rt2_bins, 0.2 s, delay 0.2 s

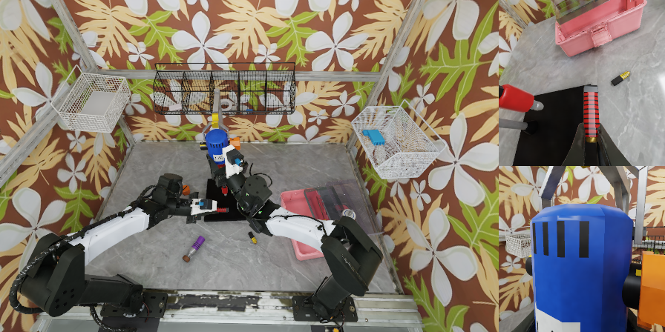R 354 36 352, 79 55 28, 57 -82 -1, 62. L 269 61 148, 20 -83 -51, -93 0 -36, 13. Camera -127 -66 871, 64 1 -77, 2 -100 0

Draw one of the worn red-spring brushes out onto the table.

0 128 128 128 128 128 128 119 119 123 109 136 145 128 227
